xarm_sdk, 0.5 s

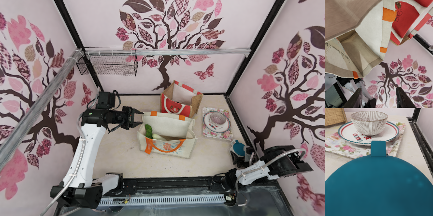R 177 -441 39, 94 12 -31, 13 -99 2, 81. L 251 162 340, 35 -74 -57, 76 -13 63, 40. Camera -131 68 878, 64 -2 -77, -3 -100 1
right.set_servo_cartesian([177.5, -441.3, 39.1, 176.1, -71.7, 11.3])
right.set_gripper_position(718)
left.set_servo_cartesian([251.2, 161.5, 339.6, 132.2, 31.5, 50.6])
left.set_gripper_position(355)

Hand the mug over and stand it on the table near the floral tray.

right.set_servo_cartesian([176.7, -436.3, 38.9, 182.4, -72.0, 5.4])
right.set_gripper_position(627)
left.set_gripper_position(358)
